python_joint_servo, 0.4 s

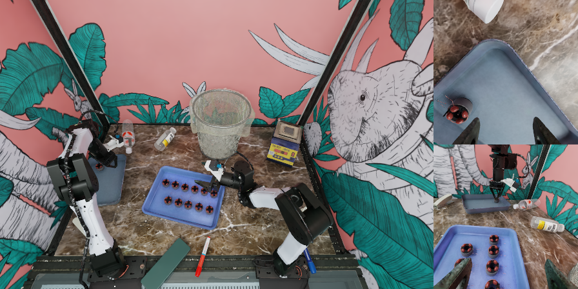R joints 32 96 38 48 -38 -14, 317 7 173, 34 93 -13, 94 -33 13, 80. L joints 16 128 112 -71 5 51, 425 443 76, 7 -7 -99, -52 -85 2, 54. Camera -125 -23 900, 63 -4 -77, -1 -100 4
right.servo_j([0.562, 1.672, 0.662, 0.840, -0.668, -0.246])
right.gripper.move(0.080)
left.servo_j([0.277, 2.227, 1.947, -1.240, 0.089, 0.892])
left.gripper.move(0.054)

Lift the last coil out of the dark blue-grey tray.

right.servo_j([0.548, 1.724, 0.707, 0.837, -0.733, -0.301])
left.servo_j([0.354, 2.394, 2.218, -1.371, 0.058, 0.924])
